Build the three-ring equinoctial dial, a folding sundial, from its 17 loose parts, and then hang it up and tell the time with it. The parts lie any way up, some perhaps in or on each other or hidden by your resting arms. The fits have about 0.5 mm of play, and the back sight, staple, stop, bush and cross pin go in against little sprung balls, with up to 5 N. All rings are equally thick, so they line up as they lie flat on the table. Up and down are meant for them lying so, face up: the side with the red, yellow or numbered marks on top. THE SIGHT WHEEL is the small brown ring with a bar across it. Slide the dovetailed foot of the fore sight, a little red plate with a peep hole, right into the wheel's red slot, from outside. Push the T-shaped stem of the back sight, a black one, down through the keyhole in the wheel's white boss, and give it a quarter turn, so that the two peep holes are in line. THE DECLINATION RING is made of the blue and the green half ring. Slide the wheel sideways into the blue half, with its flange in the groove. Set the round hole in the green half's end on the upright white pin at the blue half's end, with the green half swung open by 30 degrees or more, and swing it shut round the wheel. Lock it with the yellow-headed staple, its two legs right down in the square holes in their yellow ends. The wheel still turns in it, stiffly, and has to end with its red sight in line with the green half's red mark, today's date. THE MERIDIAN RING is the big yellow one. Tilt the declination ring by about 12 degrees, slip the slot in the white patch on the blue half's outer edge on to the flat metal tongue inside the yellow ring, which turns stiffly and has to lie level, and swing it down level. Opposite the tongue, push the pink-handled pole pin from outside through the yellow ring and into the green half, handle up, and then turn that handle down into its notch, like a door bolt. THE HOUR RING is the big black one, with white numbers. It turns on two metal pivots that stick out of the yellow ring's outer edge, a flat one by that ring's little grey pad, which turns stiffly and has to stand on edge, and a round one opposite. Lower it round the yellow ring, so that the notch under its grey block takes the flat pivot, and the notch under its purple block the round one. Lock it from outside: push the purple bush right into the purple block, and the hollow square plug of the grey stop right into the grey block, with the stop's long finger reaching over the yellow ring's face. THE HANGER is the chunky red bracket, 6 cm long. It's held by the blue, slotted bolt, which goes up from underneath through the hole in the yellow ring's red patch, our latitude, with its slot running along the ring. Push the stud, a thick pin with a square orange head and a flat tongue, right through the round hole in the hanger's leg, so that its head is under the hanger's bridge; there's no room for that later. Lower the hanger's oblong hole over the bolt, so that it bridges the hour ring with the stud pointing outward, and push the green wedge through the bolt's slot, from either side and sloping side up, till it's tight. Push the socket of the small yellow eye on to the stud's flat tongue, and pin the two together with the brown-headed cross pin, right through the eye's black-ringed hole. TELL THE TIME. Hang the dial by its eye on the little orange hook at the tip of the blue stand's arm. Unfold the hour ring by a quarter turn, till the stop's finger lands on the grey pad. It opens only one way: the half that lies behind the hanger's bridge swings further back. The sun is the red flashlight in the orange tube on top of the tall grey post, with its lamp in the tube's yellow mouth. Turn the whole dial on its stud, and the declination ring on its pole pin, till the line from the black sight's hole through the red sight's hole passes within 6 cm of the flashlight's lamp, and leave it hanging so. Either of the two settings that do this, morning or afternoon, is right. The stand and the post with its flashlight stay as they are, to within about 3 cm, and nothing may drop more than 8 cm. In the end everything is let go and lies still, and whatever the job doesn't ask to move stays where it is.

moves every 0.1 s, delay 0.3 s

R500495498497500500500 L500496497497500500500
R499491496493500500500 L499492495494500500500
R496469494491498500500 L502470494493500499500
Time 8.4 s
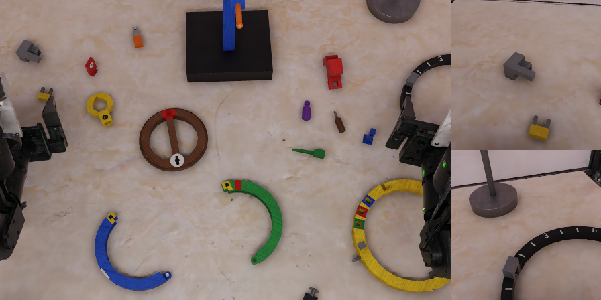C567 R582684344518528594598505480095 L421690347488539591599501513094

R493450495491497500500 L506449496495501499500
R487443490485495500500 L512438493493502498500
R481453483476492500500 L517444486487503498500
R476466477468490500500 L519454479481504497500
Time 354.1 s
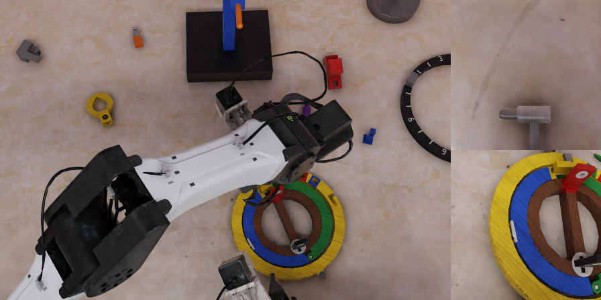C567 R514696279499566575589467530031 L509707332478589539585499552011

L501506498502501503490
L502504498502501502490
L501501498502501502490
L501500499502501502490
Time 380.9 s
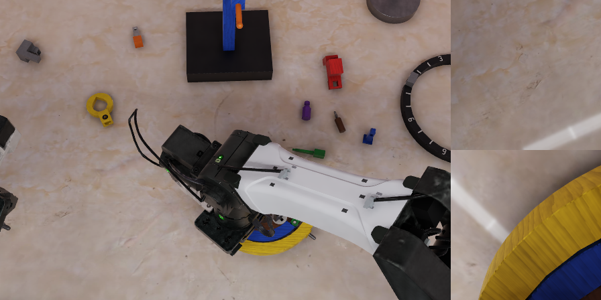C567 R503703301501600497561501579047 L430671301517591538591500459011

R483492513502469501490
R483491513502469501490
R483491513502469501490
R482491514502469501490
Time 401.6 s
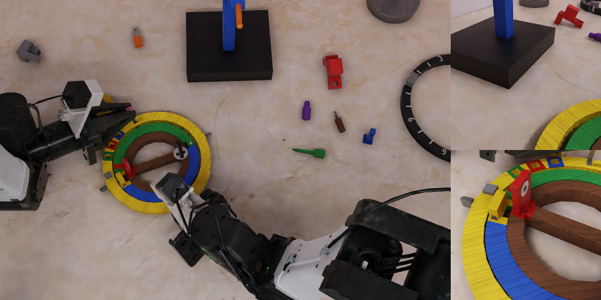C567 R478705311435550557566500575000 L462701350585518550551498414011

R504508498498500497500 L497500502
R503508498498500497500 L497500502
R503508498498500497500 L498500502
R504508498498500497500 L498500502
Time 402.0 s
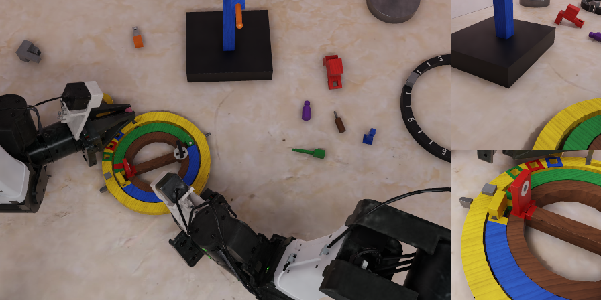C567 R478705311435550557566500575000 L462701349585518550551498414011

R504508498498500497500 L498500502
R503508498498500497500 L498500502
R503508498498500497500 L498500502
R503508498498500497500 L498500502
R503508498498500497500 L499500502
R503508498498500497500 L499500502
R503508498498500497500 L499500502
R503508498498500497500 L499500502
R503508498499500497500 L499500502
R503508498498500497500
R504508498498500497500
R505510498498500496500 L501500500
R507512498498500495500 L503500498
R507513498498500495500 L504500496
R508514498497500494500 L505500494
R508513498497501495500 L507500493
R508513498497501495500 L509500491
R507513497497500495500 L510500489499503499490
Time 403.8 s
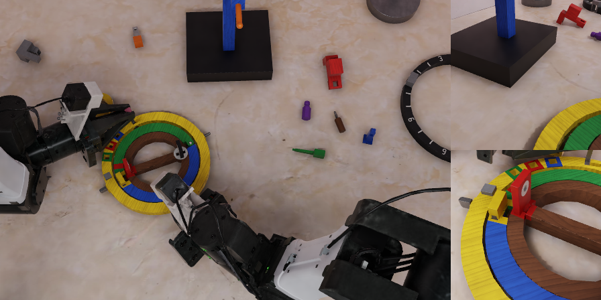C567 R478705311435550557566500575000 L462701349584518552552499415011

R508514498498500494500 L511500488498504499490
R508513498498500494500 L512501487497505499490
R508513498497501495500 L512502486497506498490
R506512497498500495500 L512502485496507498490
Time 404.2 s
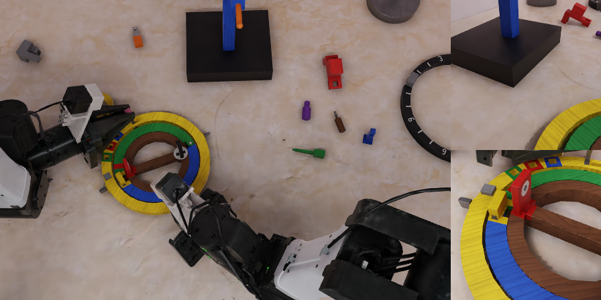C567 R478705311435550557566501575000 L462701349582518554555501416011

R505510497498500496500 L514503484496508498490
R505510497498500496500 L515503482495508497490
R505510497498500496500 L515503481495509497490
R505510497498500496500 L516504480494509497490
R505510497498500496500 L517504480494510497490
R505510498498500496500 L516504480494510497490
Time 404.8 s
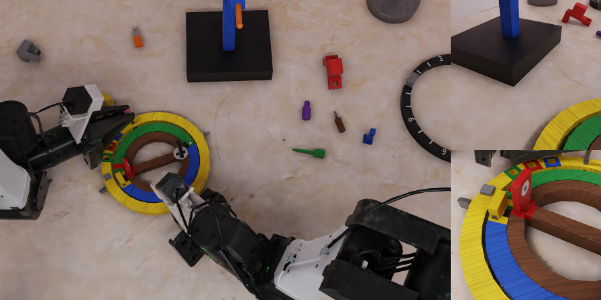C567 R478705311435550557566501575000 L462701349582518554555501417011

R505510498498500496500 L516504481494510497490
R505510498498500496500 L513504484495508497490
R505510497498500496500 L510503487495506498490
R505510497498500496500 L509503488496506498490
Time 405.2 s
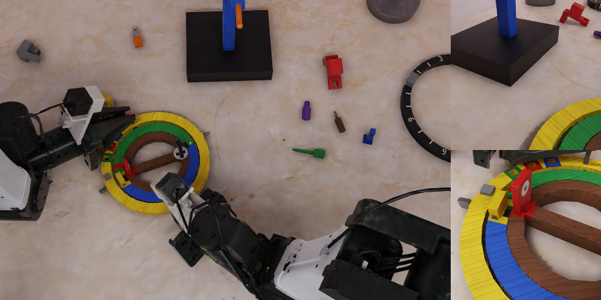C567 R478705311435550557566501575000 L462701348582518554554501416011

R505510497498500496500 L508502490496505498490
R505510498498500496500 L507502493497504499490
R505510498498500496500 L506501494498503499490
R505510497498500496500 L505500496498503499490
R505510497498500496500 L506500496498503499490
R505510497498500496500 L506500496498503499490
R505510498498500496500 L506500496498503499490
R505510498498500496500 L506500496498503499490
R505510498498500496500 L506500496498503499490
R505510497498500496500 L505500496498503499490
R505510497498500496500 L505500496499503499490
R505510497498500496500 L504500497
R505510498498500496500 L503500497
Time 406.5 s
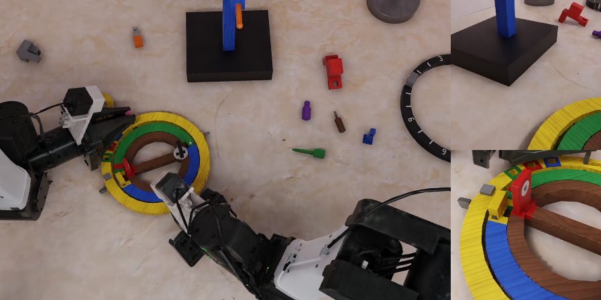C567 R478705311435550557566501575000 L462701348583518553554500416011

R505510498498500496500 L503500497
R505510498498500496500 L503500497
R505510497498500496500 L502500498
R505510497498500496500 L502500498
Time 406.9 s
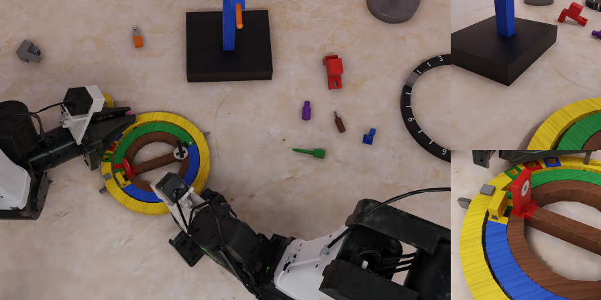C567 R478705311435550557566501575000 L462701348583519553554500416011

R505510497498500496500 L502500498
R505510497498500496500
R505510498498500496500
R505510498498500496500
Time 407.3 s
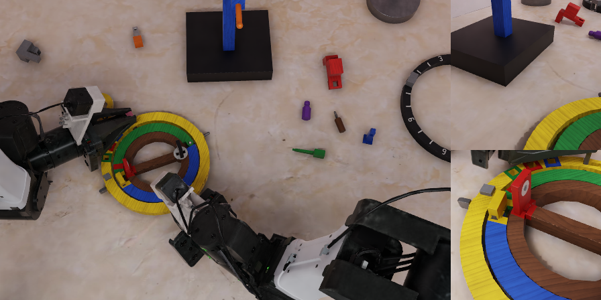C567 R478705311435550557566501575000 L462701347583518552553499415011

R506510498498500496500 L504503496498500502490
R505510497498500496500 L507506493495500505490
R505510497498500496500 L508506493493500507490
R505510497498500496500 L507506495492500510490
R505510498498500496500 L505506496492500510490
R505510497498500496500 L505506496492501510490
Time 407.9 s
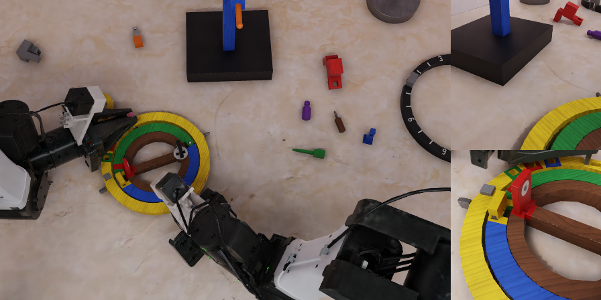C567 R478705311435550557566501575000 L463701347583520552553498415011

R505510497498500496500 L505507496492501510490
R505510497498500496500 L505506496491501510490
R506510498498500496500 L505507496491501511490
R506510498498500496500 L505507496491501511490
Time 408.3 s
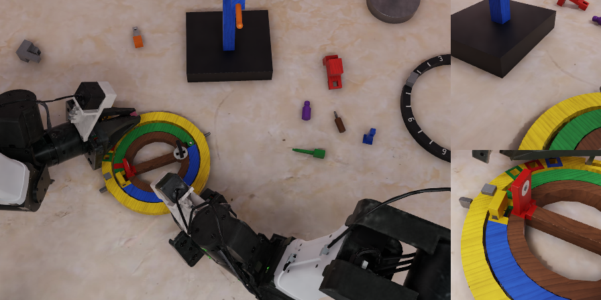C567 R478705311435550557566501575000 L464701347580531551554499416011

R505510498498500496500 L504507495492502511490
R505510497498500496500 L504506496492501511490
R505510497498500496500 L504506496491501511490
R505510497498500496500 L504506496491501512490
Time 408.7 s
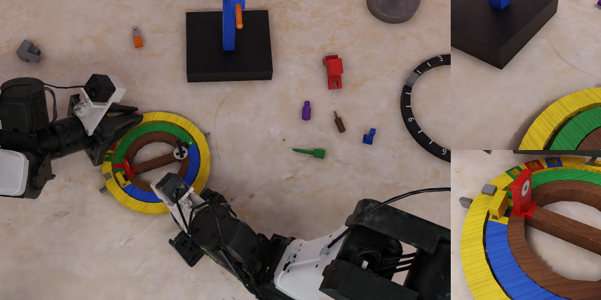C567 R478705311435550557566501575000 L465701348577540549554498416011

R505510497498500496500 L503507496491501512490
R505510498498500496500 L503507496492501512490
R505510498498500496500 L503507496492501512490
R505510498498500496500 L502507496492501512490
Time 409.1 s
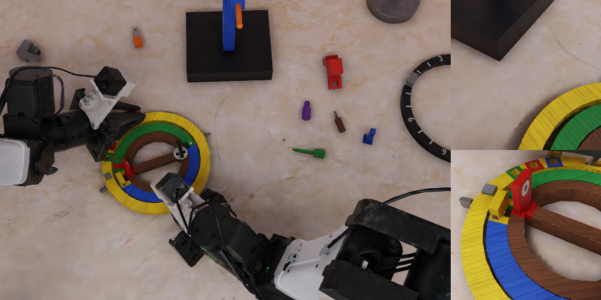C567 R478705311435550557566501575000 L466701348573551546554498416011

R505510497498500496500 L502507496492501512490
R505510497498500496500 L502507496492500512490
R505510497498500496500 L502507496492500513490
R505510497498500496500 L501507497492500513490
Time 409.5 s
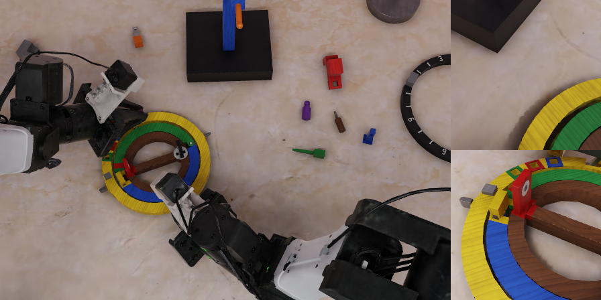C567 R478705311435550557566501575000 L466702349568560542554498416011

R505510497498500496500 L501507496492501513490
R506510498498500496500 L501507496492501512490
R506510498498500496500 L500507496492501512490
R505510498498500496500 L500508497492501511490
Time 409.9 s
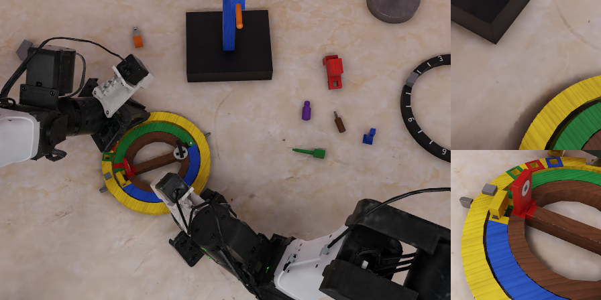C567 R478705311435550557566501575000 L467702349561569538554498416011

R505510497498500496500 L500508497491501511490
R505510497498500496500 L500508497491501511490
R505510497498500496500 L500507496492501512490
R505510497498500496500 L499507496492501512490
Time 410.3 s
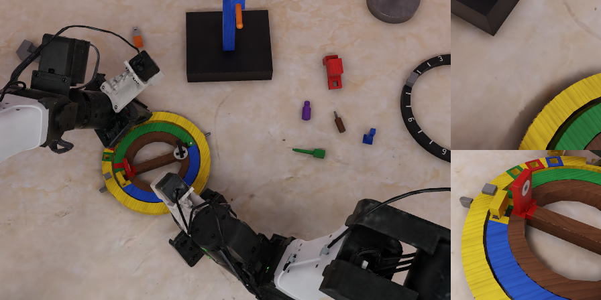C567 R478705311434550557566501575000 L468703350554577534554499416011

R505510498498500496500 L499507496492501512490
R505510498498500496500 L499507497492501511490
R505510498498500496500 L499507496492501512490
R505510497498500496500 L498507496492501512490
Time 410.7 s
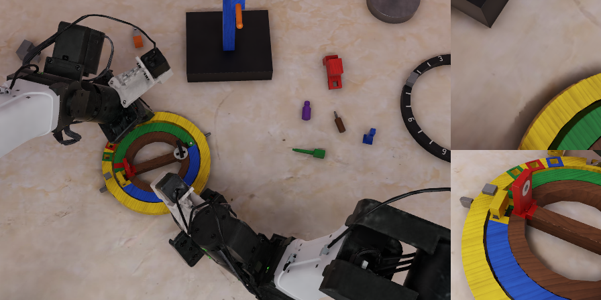C567 R478705311434550557566501575000 L468704350546584529554499416011

R505510497498500496500 L498507496492501512490
R505510497498500496500 L498507496491500512490
R505510497498500496500 L498507496492500512490
R505510498498500496500 L498507496492500512490
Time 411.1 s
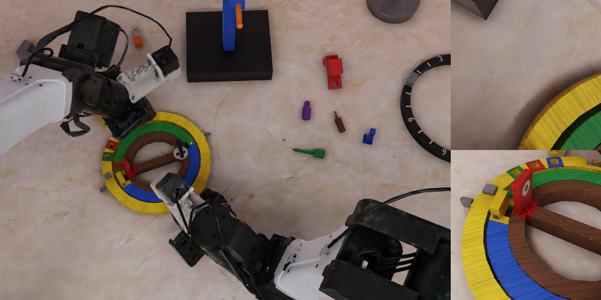C567 R478705311434550557566501575000 L469705350538589523554499416011

R505510498498500496500 L498506497493500511490
R505510498498500496500 L499505498493500510490
R505510497498500496500 L498505498495500507490
R505510497498500496500 L498505498496500505490
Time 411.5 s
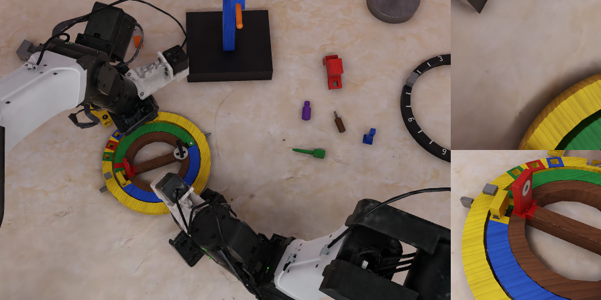C567 R478705311434550557566501575000 L469705351530594518553499415011

R505510497498500496500 L498505498497500504490
R505510498498500496500 L499504499498500503490
R505510498498500496500 L499504500498500503490
R505510497498500496500 L499504500499500503490
